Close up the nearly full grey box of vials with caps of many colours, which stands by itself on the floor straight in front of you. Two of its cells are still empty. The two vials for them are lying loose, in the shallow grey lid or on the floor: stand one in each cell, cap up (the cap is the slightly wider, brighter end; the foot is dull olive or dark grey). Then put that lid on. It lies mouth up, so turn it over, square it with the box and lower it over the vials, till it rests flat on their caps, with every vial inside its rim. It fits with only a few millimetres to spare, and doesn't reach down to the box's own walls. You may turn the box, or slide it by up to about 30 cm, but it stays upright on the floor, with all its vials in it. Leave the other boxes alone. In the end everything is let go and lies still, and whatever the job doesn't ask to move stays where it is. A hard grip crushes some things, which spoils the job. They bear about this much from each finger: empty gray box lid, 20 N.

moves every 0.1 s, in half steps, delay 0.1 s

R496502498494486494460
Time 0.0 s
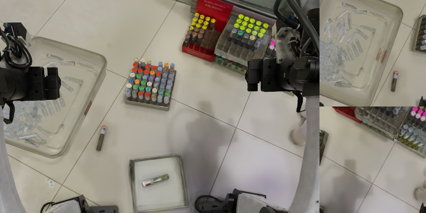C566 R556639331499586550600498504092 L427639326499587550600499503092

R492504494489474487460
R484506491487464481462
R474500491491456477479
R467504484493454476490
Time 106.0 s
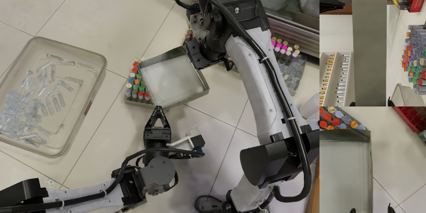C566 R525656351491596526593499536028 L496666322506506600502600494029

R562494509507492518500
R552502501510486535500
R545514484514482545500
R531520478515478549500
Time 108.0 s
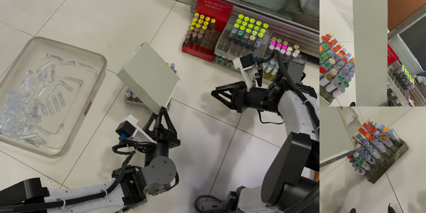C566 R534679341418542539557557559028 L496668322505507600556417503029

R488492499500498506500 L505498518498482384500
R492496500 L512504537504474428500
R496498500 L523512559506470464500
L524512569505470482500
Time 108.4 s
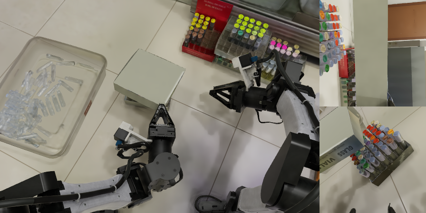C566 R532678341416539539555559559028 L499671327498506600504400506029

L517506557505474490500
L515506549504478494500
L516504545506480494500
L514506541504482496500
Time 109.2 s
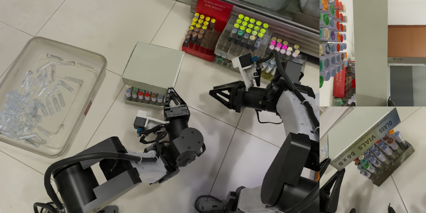C566 R532677341416539539555559559028 L504679341482505598500400505029

L501500514504488500500
L501502512502490502500
L501504510502490502500
L501504510502490500500
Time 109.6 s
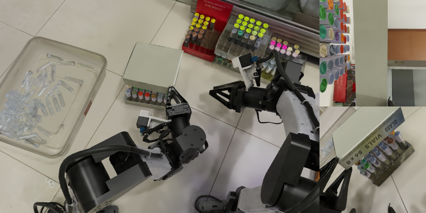C566 R532677341416539539555559559028 L504681343479504598499400504029

L502502508502490500500
L502496506502492500500
L500490506504494498500
L500488504504494498500
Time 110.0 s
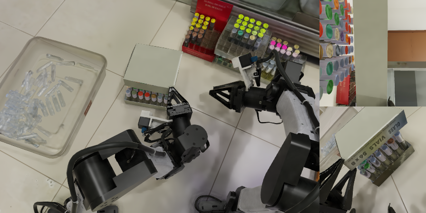C566 R532677341416539539555559559028 L505682343478504597499400504029

L500492504502494502500
L500494504500494504500
L500494502
L500496502
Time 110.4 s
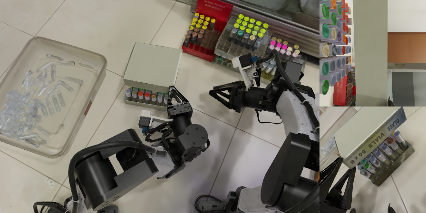C566 R532677341416539539555559559028 L505682344476503597499400503029

hold
hold
hold
hold
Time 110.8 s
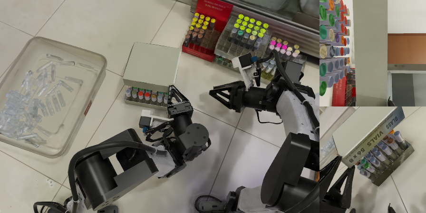C566 R532678341416539539555559559028 L505681344475503597500400503029

L496506494
L495510486
L491516479
L491520475
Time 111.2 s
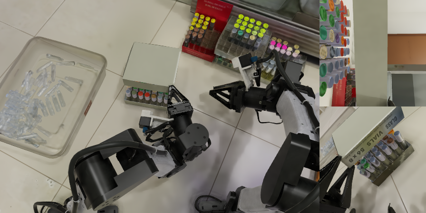C566 R532678341417539539555559559028 L504681344474503597499400503029

L489522475
L493524480
L497526482
L499530484
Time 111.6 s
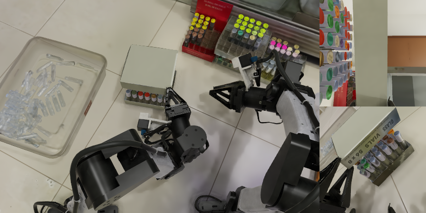C566 R532678341417539539555559559028 L503682343473503596499400502029

L501528484
L501522484
L499516484
L499512484
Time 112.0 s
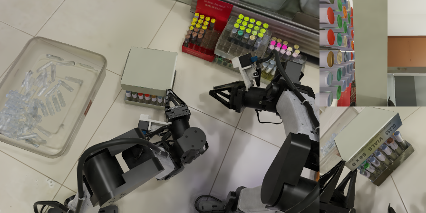C566 R532678341417539539555559559028 L503685342473503596500400503029

L499512486
L501510486
L501510486
L501508488
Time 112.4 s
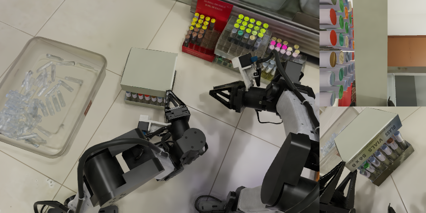C566 R532678341417539539555559559028 L503686342474503596500400503029

L500504494
hold
hold
hold
